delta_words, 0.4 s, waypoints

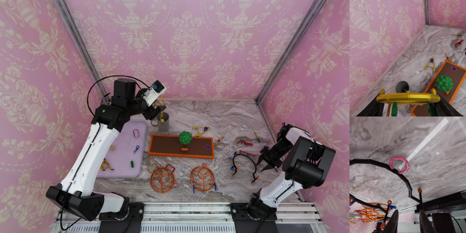R 441 804 310, -38 89 -26, 59 1 -81, 29. L -70 483 467, 59 47 65, 59 30 -75, 66. Camera 882, 0 78 63, 100 0 0

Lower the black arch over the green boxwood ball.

R left 1 down 1 near 3 tipnear 1 tipleft 1 open 1 L right 0 close 41
